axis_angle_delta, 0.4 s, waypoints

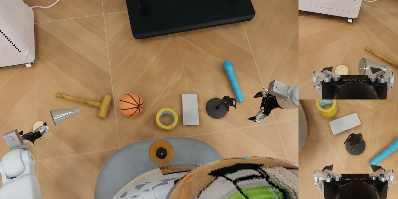R 334 -411 227, 14 24 -96, 88 -48 2, 102. L 384 528 167, 63 15 -76, 25 -97 2, 102. Camera 75 57 1244, 33 -4 -94, -12 -99 0

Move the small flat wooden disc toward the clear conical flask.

right position: -0.3 0.0 -1.4; rotation: -0.32 0.94 0.14 1.5
left position: 0.0 3.4 -7.7; rotation: -0.12 0.94 0.33 7.5
